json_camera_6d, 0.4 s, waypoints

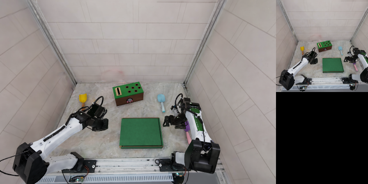R 218 232 790, -35 60 72, -94 -23 -27, 93. L -215 244 804, 31 46 83, -95 22 23, 0. Camera 893, 1 -64 -77
{"right": {"position": [0.218, 0.232, 0.790], "rotation": [-0.007, 0.770, -0.638, -0.936, -0.229, -0.266], "gripper": 0.093}, "left": {"position": [-0.215, 0.244, 0.804], "rotation": [0.078, 0.859, -0.506, -0.947, 0.223, 0.233], "gripper": 0.000}}

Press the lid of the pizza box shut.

{"right": {"position": [0.218, 0.232, 0.783], "rotation": [0.001, 0.759, -0.651, -0.937, -0.228, -0.267], "gripper": 0.093}, "left": {"position": [-0.215, 0.246, 0.803], "rotation": [0.075, 0.856, -0.511, -0.947, 0.222, 0.233], "gripper": 0.000}}
